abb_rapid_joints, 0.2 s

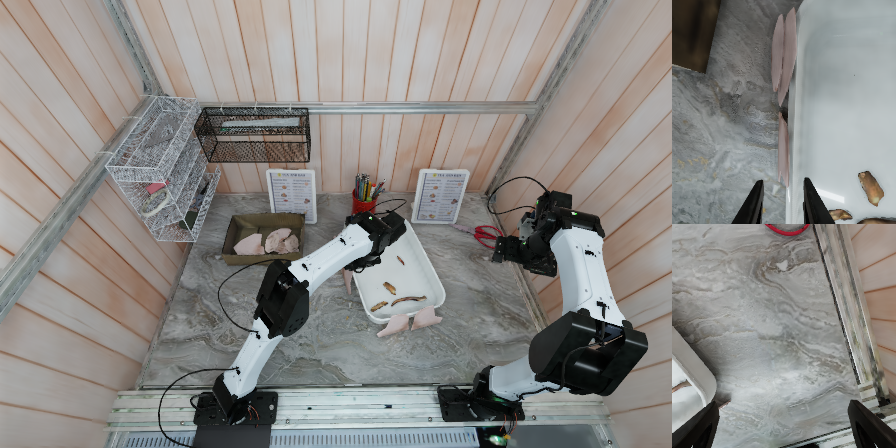R joints -21 87 85 -73 0 0, 294 -415 199, 24 -9 -97, -36 -93 0, 94. L joints -49 131 126 -81 -23 -62, 353 2 126, 33 21 -92, 25 -96 -13, 28. Camera -110 52 879, 63 0 -78, -1 -100 -1
T_ROB_R: MoveAbsJ [-20.7,86.7,85.0,-73.3,0.4,0.3], vmax, fine, tool0;
T_ROB_R: g_MoveTo 93.9;
T_ROB_L: MoveAbsJ [-48.5,130.7,125.6,-80.7,-22.8,-61.8], vmax, fine, tool0;
T_ROB_L: g_MoveTo 28.2;

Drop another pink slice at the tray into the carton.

T_ROB_R: g_MoveTo 94.4;
T_ROB_L: MoveAbsJ [-47.4,129.1,120.5,-74.4,-22.4,-60.7], vmax, fine, tool0;
T_ROB_L: g_MoveTo 27.7;
